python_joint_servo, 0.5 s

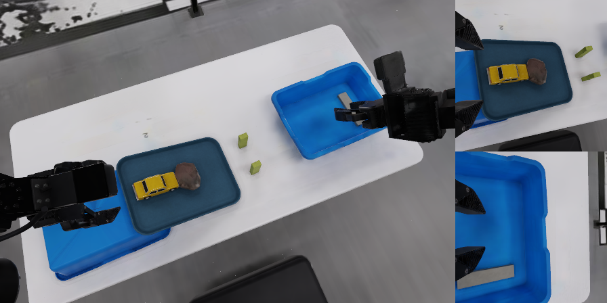R joints -15 -70 28 -105 -93 40 -32, 475 -387 139, 55 0 -84, -1 -100 0, 43. L joints -51 69 -52 -129 2 42 -71, 428 220 280, 18 -29 -94, -97 13 -22, 65. Camera 237 48 817, 33 -12 -94, -35 -94 0
right.servo_j([-0.263, -1.215, 0.494, -1.834, -1.619, 0.706, -0.552])
right.gripper.move(0.043)
left.servo_j([-0.884, 1.212, -0.900, -2.243, 0.037, 0.731, -1.236])
left.gripper.move(0.065)

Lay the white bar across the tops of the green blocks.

right.servo_j([-0.333, -1.210, 0.521, -1.631, -1.493, 0.751, -0.325])
right.gripper.move(0.044)
left.gripper.move(0.066)
